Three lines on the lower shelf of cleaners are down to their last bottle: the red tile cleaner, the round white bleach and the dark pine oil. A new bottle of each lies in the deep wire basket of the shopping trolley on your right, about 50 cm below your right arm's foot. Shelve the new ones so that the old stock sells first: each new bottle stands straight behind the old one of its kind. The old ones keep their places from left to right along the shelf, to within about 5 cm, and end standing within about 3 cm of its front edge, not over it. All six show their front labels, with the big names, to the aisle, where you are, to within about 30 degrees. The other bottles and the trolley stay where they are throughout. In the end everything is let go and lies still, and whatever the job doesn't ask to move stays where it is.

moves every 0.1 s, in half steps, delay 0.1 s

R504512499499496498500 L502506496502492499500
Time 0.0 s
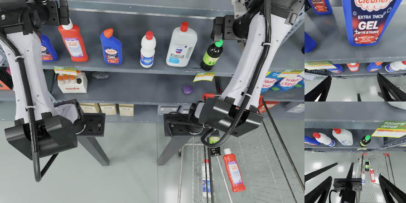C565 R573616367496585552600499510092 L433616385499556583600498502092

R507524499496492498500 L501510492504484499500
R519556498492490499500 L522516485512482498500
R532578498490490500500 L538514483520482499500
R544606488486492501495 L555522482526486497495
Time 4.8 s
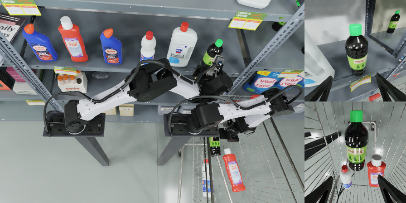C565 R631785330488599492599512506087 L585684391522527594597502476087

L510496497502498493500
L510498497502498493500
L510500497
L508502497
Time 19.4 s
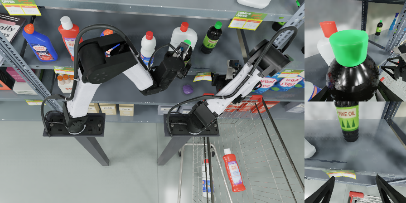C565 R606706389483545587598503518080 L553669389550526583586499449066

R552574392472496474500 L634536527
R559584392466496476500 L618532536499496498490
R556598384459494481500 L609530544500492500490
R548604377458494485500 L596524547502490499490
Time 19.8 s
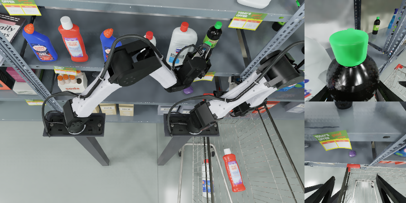C565 R612718370486563577599505514080 L576676396550528582585499448066

R546606371457492488500 L586522547502490496490
R538608368455492492500 L569520548500490497490
R531610365455490495500 L557518546502492499490
R520610364455490498500 L537514547500492497490
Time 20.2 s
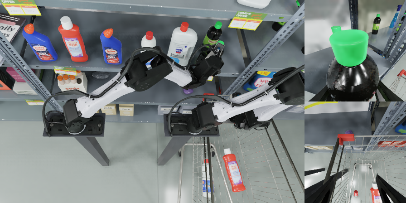C565 R618734350487579560599507511080 L592683404549528583586500449066

R510612362454490503500 L521510549502492496490
R502612361454488506500 L510510541500492497490
R498612359454488506500 L505510532502494499490
R492610358455490508500 L502510516
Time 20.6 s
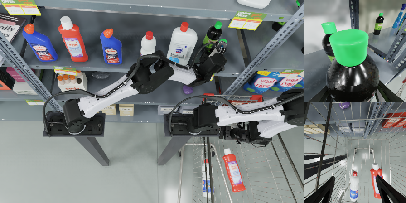C565 R621748332486589542599511510080 L596686410547527584587499451066

R486608358455490510500 L504510505
R484608357456490512500 L503510500
R481606360454490513500 L500512500
R479606364457490514500 L499512498
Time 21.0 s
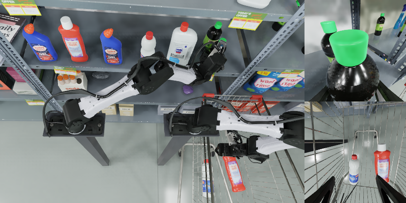C565 R623767307483597518598516508080 L597687413546526585588499452066

R478606367458492515500 L499512498
R478598382464494513500 L499512498
R476588396469496512500 L499512498
R474566429477496510500 L499512498
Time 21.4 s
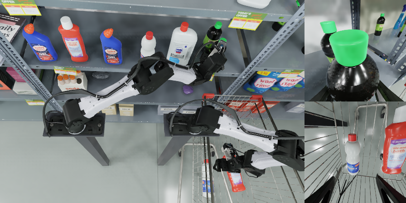C565 R624783287479598498598521504080 L597687413547526585588498452066

R476552450483496508500 L498512497
R479534473492496506500 L498512497497498502526
R480526488497498505500 L498512497497498502526
R481520495 L498512497497500502522
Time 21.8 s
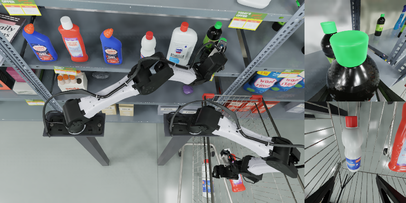C565 R623789280476597489597524503080 L597686413546524585588498453080

R482520499 L495526494497502505500
R480520501 L495528494495502507500
R481520502 L495528494495502507500
R481518502 L495528494497502505500
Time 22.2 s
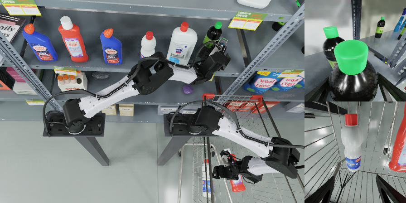C565 R623789279476596489597524503080 L597684413546523586588497453091

R490510500 L498522494
R499504498 L499514496
R503500498 L502508496
L502506496
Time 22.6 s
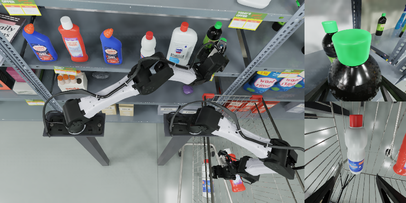C565 R620791280474596489596526504080 L596687413545526585589499454091

L503502498
L502502499
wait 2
L497500492
L493498485500498500500
L485490466500500500500
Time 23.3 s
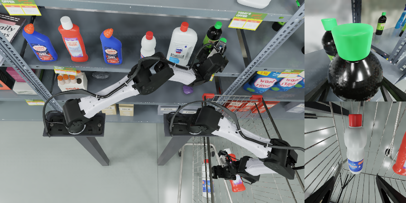C565 R620791280475596489596526504080 L596690413545527585588499453091

L483464452499504496500
L478438433499510493500
L482402425502516486500
L468388428501520482500
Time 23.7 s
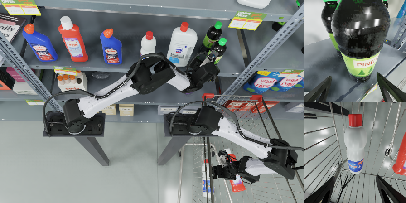C565 R620791280475596489597526504080 L589698404545533583587503451091

L455398431499522483500
L431418435499518486493
L415432435498514488493
L394438441499506493500
